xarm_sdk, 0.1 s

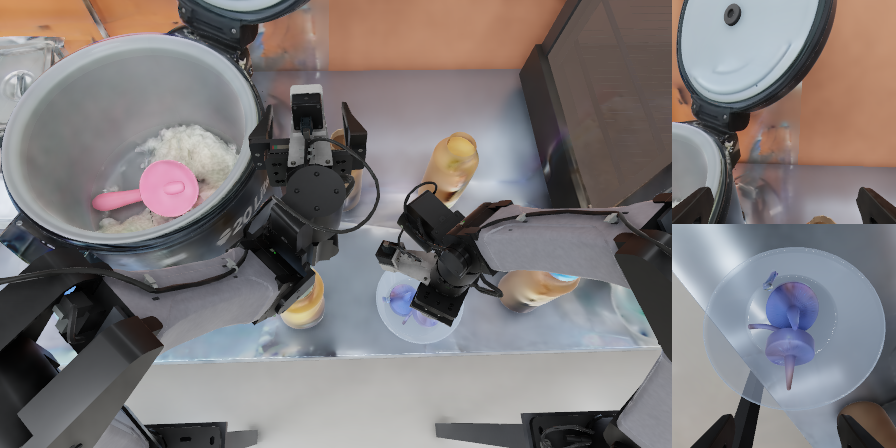R 225 -118 137, -3 -1 -100, 87 -49 -2, 66. L 402 86 396, 100 3 -3, 3 -100 0, 92. Camera 36 70 885, 40 -3 -92, -3 -100 2
right.set_servo_cartesian([225.3, -118.2, 137.0, -178.8, 1.0, 61.0])
right.set_gripper_position(610)
left.set_servo_cartesian([402.3, 86.2, 395.8, 173.2, -88.1, 8.7])
left.set_gripper_position(847)

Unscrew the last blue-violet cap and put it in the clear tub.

right.set_servo_cartesian([229.9, -115.2, 151.5, -180.0, 0.4, 60.4])
right.set_gripper_position(613)
left.set_servo_cartesian([402.3, 86.2, 395.7, 173.8, -88.1, 8.1])
